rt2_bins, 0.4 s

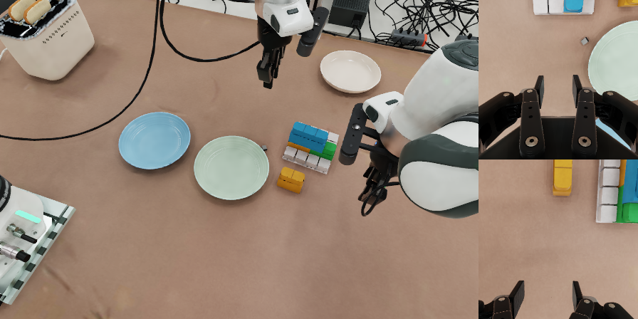R 282 -236 137, 3 2 -100, 100 -9 3, 58. L 469 32 204, 2 -1 -100, -99 10 -2, 37. Camera -98 -70 719, 52 17 -84, 31 -95 0

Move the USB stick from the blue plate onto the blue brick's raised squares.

0 140 192 124 127 129 130 88 139 187 169 128 128 128 151
